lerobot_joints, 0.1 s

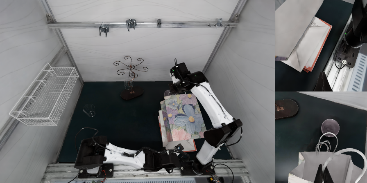R joints 22 102 118 -77 11 7, 390 -182 305, 52 -1 -85, 18 -98 11, 3. L joints -92 98 61 -10 -21 -21, 51 -143 119, 34 -64 -68, -88 -47 0, 0. Camera -124 65 890, 65 -2 -76, -2 -100 1
{"right_j1.pos": 22.1, "right_j2.pos": 101.7, "right_j3.pos": 117.8, "right_j4.pos": -77.3, "right_j5.pos": 11.4, "right_j6.pos": 6.9, "right_grip.pos": 3, "left_j1.pos": -91.8, "left_j2.pos": 98.1, "left_j3.pos": 60.9, "left_j4.pos": -9.8, "left_j5.pos": -21.2, "left_j6.pos": -20.7, "left_grip.pos": 0}

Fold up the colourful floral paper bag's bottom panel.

{"right_j1.pos": 22.3, "right_j2.pos": 105.6, "right_j3.pos": 116.7, "right_j4.pos": -79.6, "right_j5.pos": 11.8, "right_j6.pos": 10.3, "right_grip.pos": 0, "left_j1.pos": -92.2, "left_j2.pos": 102.3, "left_j3.pos": 64.7, "left_j4.pos": -8.8, "left_j5.pos": -21.9, "left_j6.pos": -20.7, "left_grip.pos": 0}
